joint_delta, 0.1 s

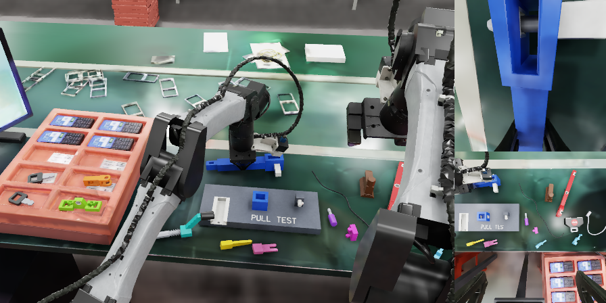R joints -13 78 98 -84 -6 -12, 279 -247 316, 47 1 -88, 1 -100 0, 93. L joints -23 151 139 -63 -4 61, 524 -5 30, 26 -2 -97, -96 -12 -25, 27. Camera -262 -45 730, 76 8 -64, 10 -99 0

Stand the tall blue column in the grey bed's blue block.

R500500484540483490500 L499497517470500499473
